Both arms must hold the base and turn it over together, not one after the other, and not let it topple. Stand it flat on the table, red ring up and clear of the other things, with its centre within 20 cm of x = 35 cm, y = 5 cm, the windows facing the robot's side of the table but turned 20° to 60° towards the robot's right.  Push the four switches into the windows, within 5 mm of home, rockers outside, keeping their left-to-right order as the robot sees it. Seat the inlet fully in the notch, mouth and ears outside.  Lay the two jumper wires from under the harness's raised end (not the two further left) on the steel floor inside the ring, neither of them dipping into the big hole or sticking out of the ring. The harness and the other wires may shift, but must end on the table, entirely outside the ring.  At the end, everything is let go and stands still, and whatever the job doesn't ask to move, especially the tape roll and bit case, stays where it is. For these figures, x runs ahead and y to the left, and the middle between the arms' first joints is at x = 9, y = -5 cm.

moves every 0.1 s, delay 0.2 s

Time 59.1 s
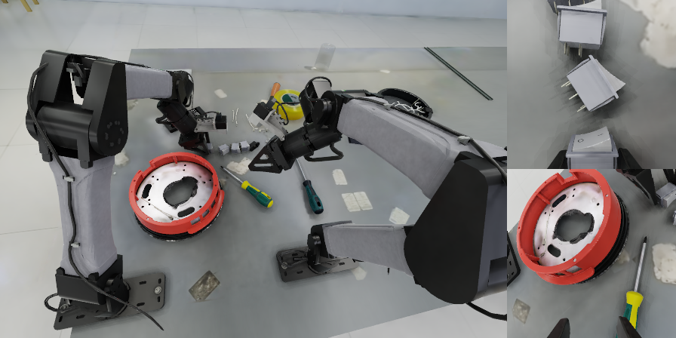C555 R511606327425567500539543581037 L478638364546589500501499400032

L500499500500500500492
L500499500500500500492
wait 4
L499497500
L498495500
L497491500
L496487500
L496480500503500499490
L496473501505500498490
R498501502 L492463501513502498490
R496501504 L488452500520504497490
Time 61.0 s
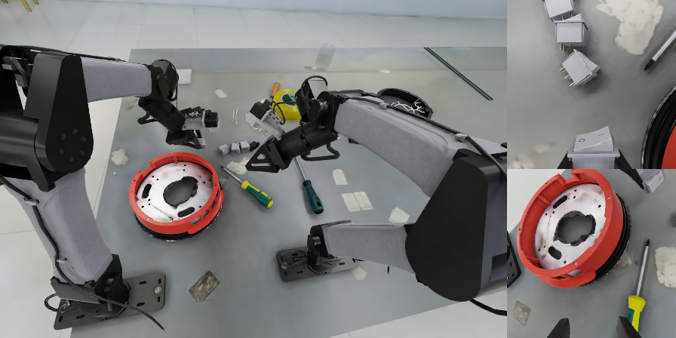C555 R508606327425567499538544581037 L472626359547587515496519402026

R476501531503501501500 L501448511553516494490
R479500528503502501500 L515450502553516494490
R481500526503502501500 L527452492553515494490
R485500521503501500500 L537457486547514494490
R488499517 L544459486543512495490
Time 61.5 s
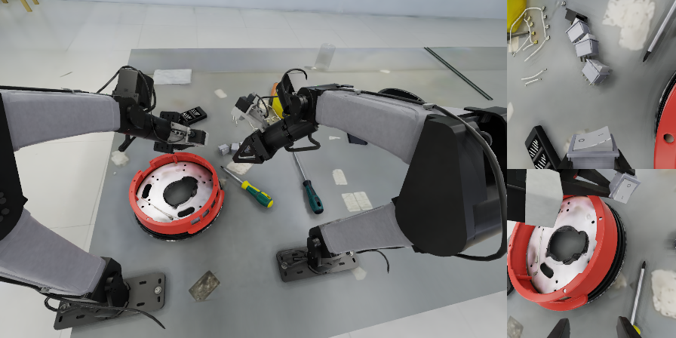C555 R501608334426567498538545581037 L470618354556570545486562423026

R491499514 L537461494536509495490
R494499511 L526465499530505496490
R495500509 L512465509523501496490
R495500508 L506467511518499496490
R495500508 L503470510514499496490
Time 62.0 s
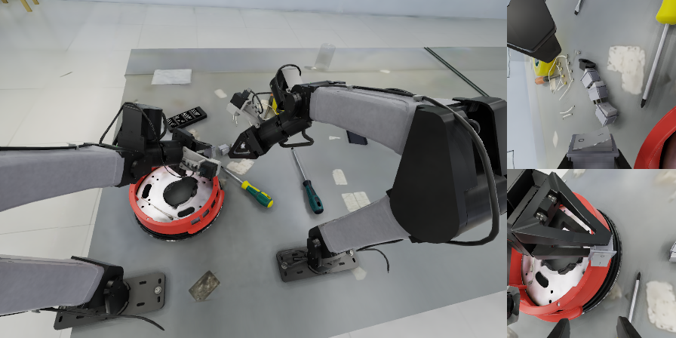C555 R498608337426567499538544581037 L483616345565551556479583448026

R495500508 L502474507512499497490
R496500507 L502477505511499497490
R498500505 L502477505510499497490
R499499502 L502480504509499498490
L502486504506500499490
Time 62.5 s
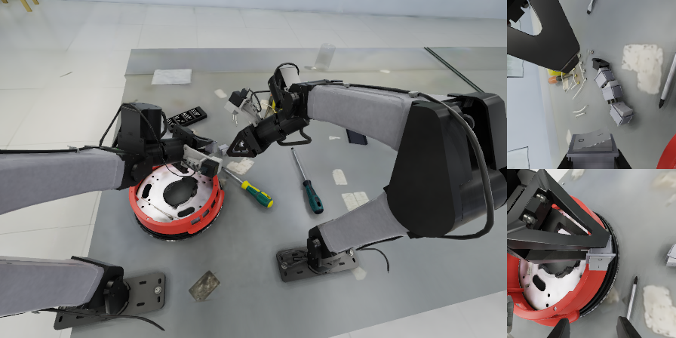C555 R497608339426567500538543582037 L483612346566546560481587454026

L501493502504500499490
hold
hold
hold
hold
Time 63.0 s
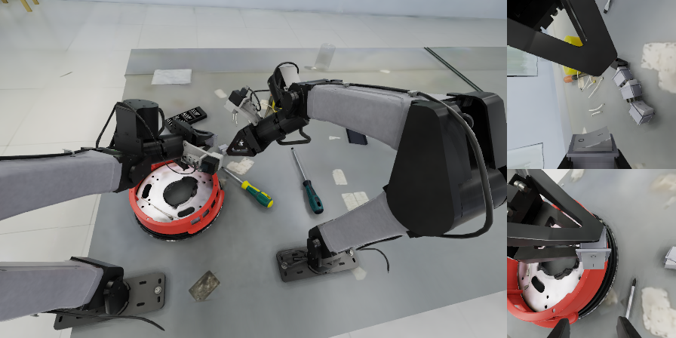C555 R497608339426567500538543582037 L484608347566540563483590461026

hold
hold
L500502500
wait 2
R495500502
R490500505
R485501509
R483501511
R484501511501501500500
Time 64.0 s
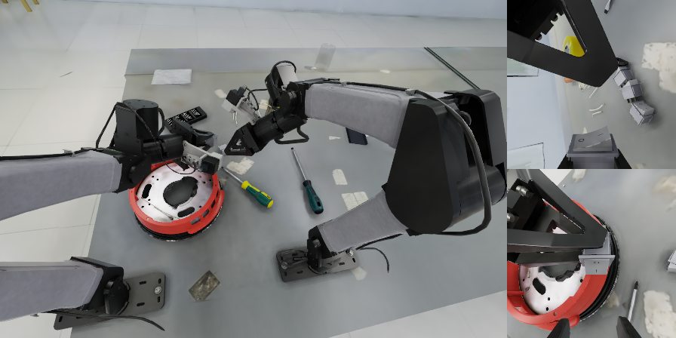C555 R496608339426567499538543582037 L484608347566540563483590461026

R490500509
R492500509
R493500508
R491501508
R492501506
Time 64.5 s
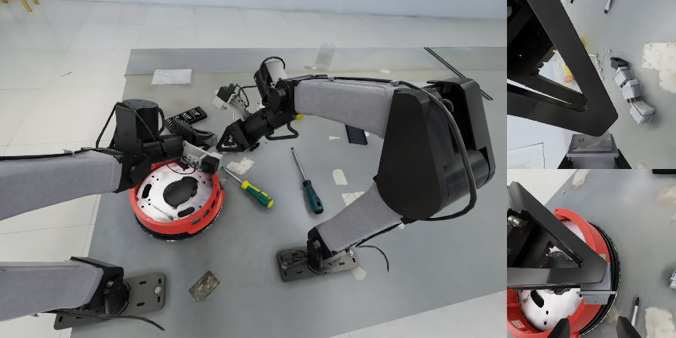C555 R490608342426567499538543582037 L484608347566540563483590461026

R493501507
R493500507
R493500507
R495501505
R498501504
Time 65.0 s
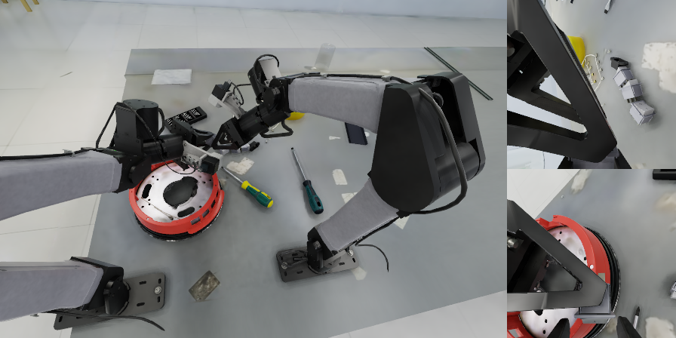C555 R487608344426567499538543582037 L484608347566540563483590461026

R499501503
R499501503
R499501503
R500501502
hold
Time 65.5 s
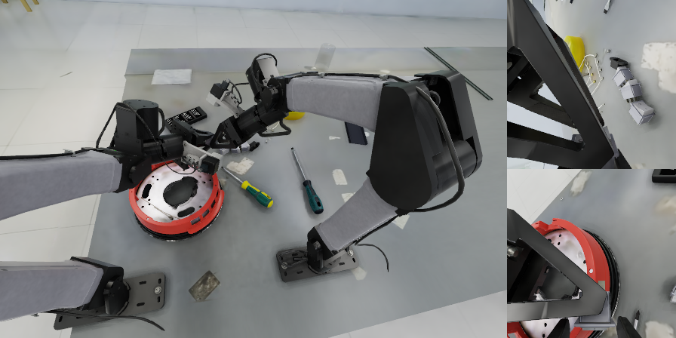C555 R486608344426567500538543582037 L484608347566540563483590461026

hold
hold
hold
hold
R500501500501500500462
R500501500501500500462
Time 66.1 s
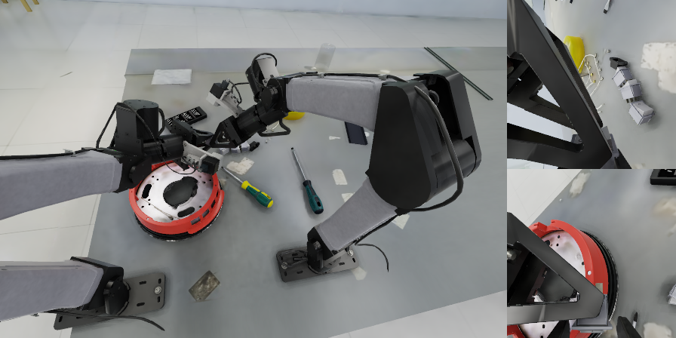C555 R486608345426567500538542582037 L484608347566540563483590461026

R501501500501501499477
R501501500501501499477
R501501500501501499477 L500500500499500500516
L500500499499500500516
L500500499500500500512
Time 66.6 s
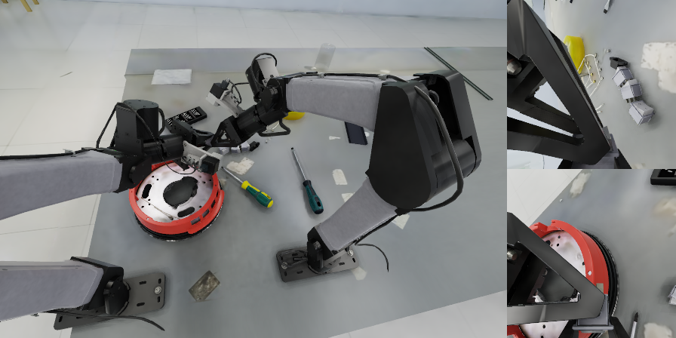C555 R486608345426567500538542582024 L484608348566540563483590461027

R500501497
R508501493500500500490 L493499501
R515502489502502500490 L486498502
R532504480508505499490 L479496503
R545503474514509499490 L474494505
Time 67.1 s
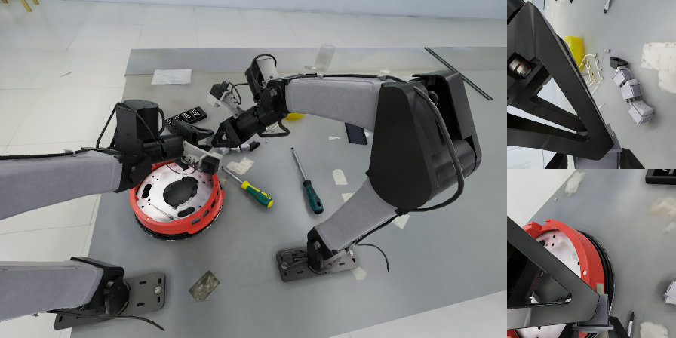C555 R487610345427568502540541582024 L484608347566540563483590460040

R536507456517511498490 L476489508494499498500
R517507444520511498490 L480485509488497494500
R497509434519510498490 L479480514479492490500
R490509435517513499490 L474484515470488486500
R489509441516519499490 L471489516462485483500
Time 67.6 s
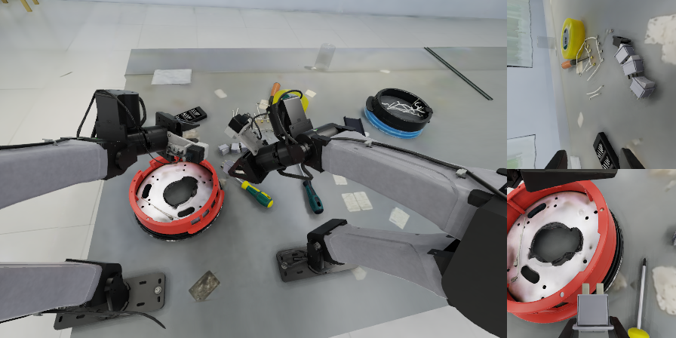C555 R498614323429569518546525585024 L474605352563542565488588454040

R492510447515525499490 L471493514458484481500
R495507461515530501490 L478500509456483480500
R498505475515534503490 L485504506455482479500
R496503494514532506490 L495509500456478482504
R489494505512528511490 L499511496458473484505
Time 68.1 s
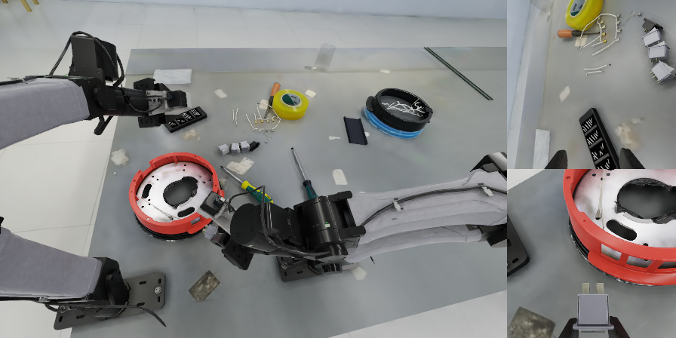C555 R492622286434570526542506590024 L463597364559555560515566426040

R483490517508522514490 L502513494460469488500
R479492519505515513490 L504514497461467491500
R480492519503509510490 L507516499462466492500
R484495520503507507490 L506518500462465493500
R489499519504504503490 L505519499462464494500
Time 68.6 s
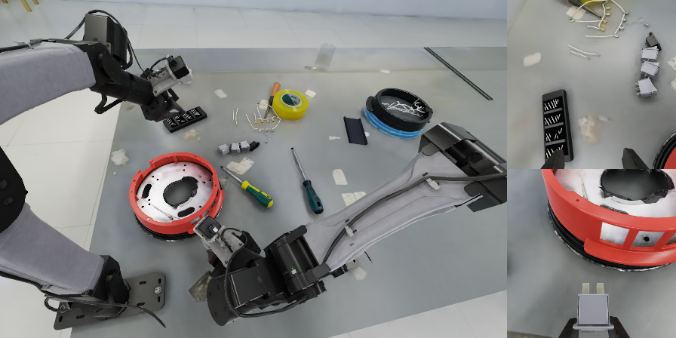C555 R489628284441565547561499579024 L463598367551570550549524416045

R493503517504501500490 L506518498463464495500
R496503513504500499490 L508518497463464495500
R497502507503499499490 L508519495463464495500
R498502503503498498490 L508519494462464496500
R500503503503499498490 L508520492462464496500
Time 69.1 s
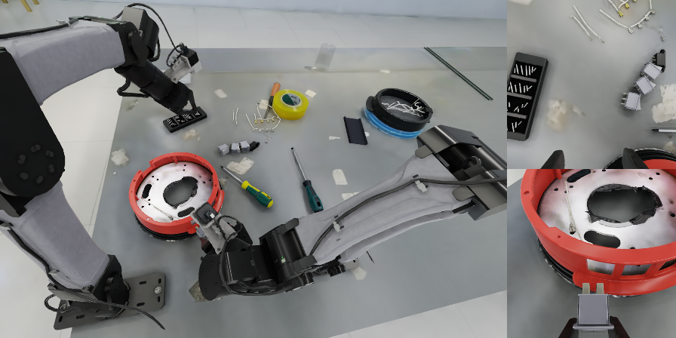C555 R485627290439561551566503575024 L468603370540584537580488441045

R501503503503499497490 L509519490462464496505
R502504504502499497490 L509519487461465496505
R502503503502500497490 L512522485461465497500
R501502502 L515525484461465498500
R501501501 L525536477463465502500
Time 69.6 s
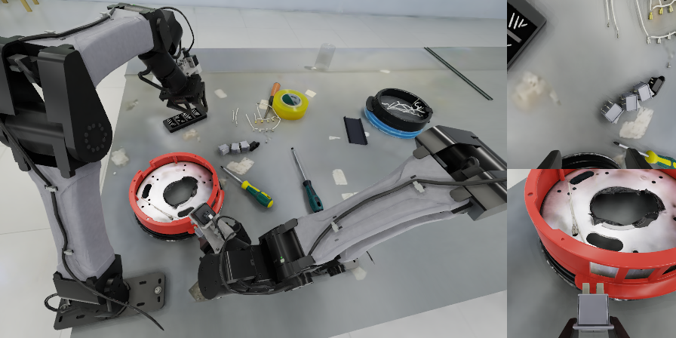C555 R485627290439561551565502576024 L473608374535592518593466488049

L532544474464465506500
L532545473468468508500
L526540477473472509500
L513530482480477509500
L504520486485482508500
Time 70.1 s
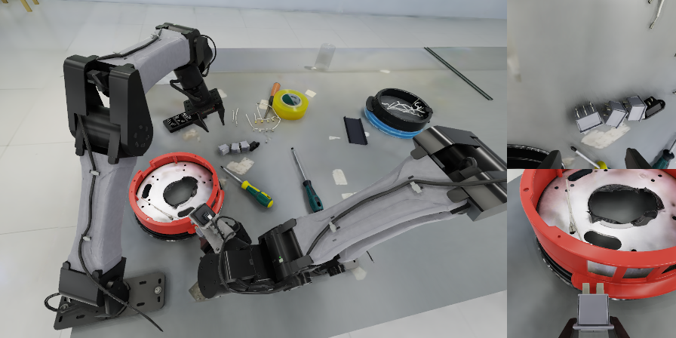C555 R485628290440561551565500576024 L484620372532595498590470532049

L499510489489489506500
L497506490492494505500
L496505489493497504500
L495506488493499504500
L495506488494500504500
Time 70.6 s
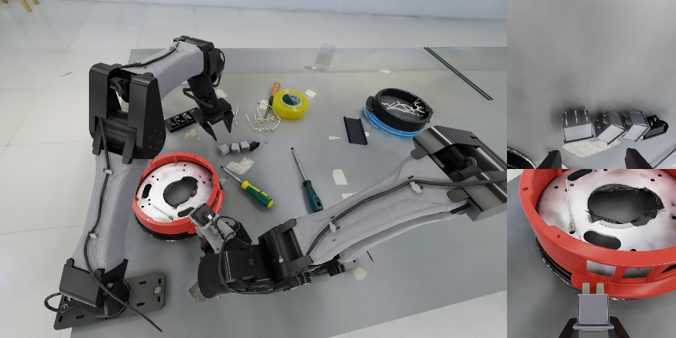C555 R485628290440561551565500576024 L489627370529595491582480554049

R499498500 L495506488494501504500
R499498500 L496506489494501504500
R498498500 L497505491495501503500
R498497500 L498503494497501502500
R499498500 L499499497
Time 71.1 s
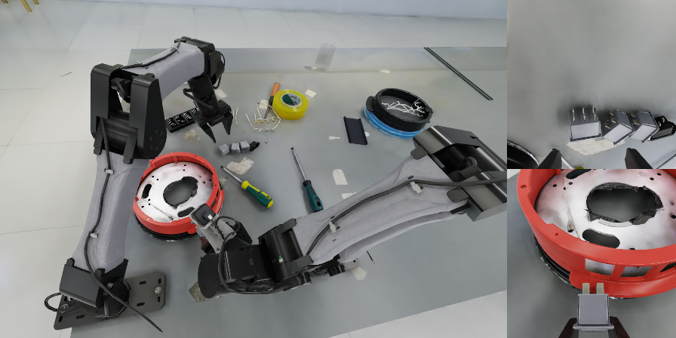C555 R485628290440562552565499576024 L488628368527595488581484556049

R498498500 L500498500
R498498500 L500498501
R498498499 L501498501
R499498499 L501498501
R499498499 L501499501
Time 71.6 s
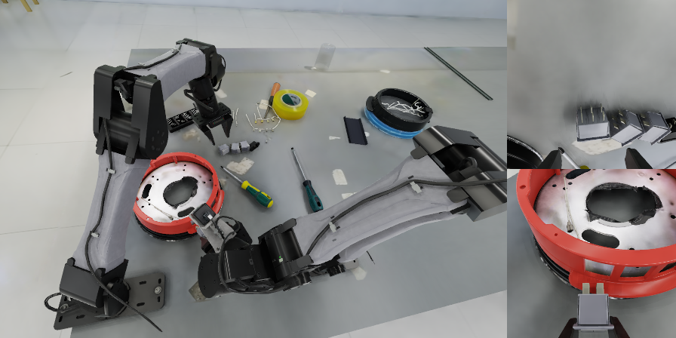C555 R485628290440562552565499576024 L488629366525596485582487556049

L501499501
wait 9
R497499502499500499490
R495499504499500498490
R495499503
R497503502499499497490
R498507501499497496490
R498508501499497495490
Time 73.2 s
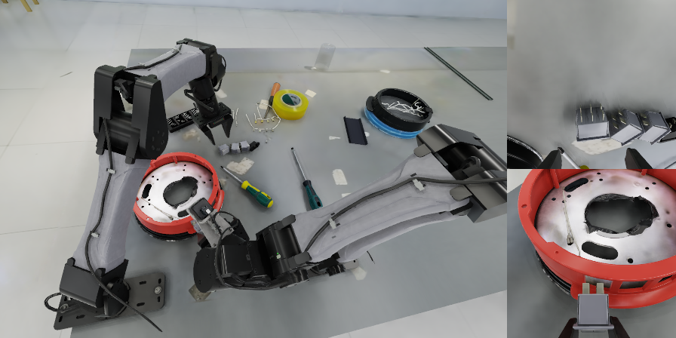C555 R483626292440560553567502574024 L488629366525596485582487556049

R497508500499496495490
R496508498499495496490
R496508498499495496490
R496507498499496497490
R496507497499496497490
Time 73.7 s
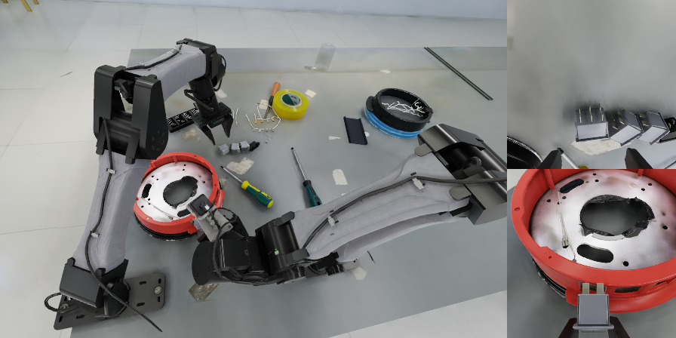C555 R483626294442561553568501573024 L488629367526596485582487556049

R496506496499496498490
R496506496499496498490
R496506496499496498490
R497505496499497499490
R497503497
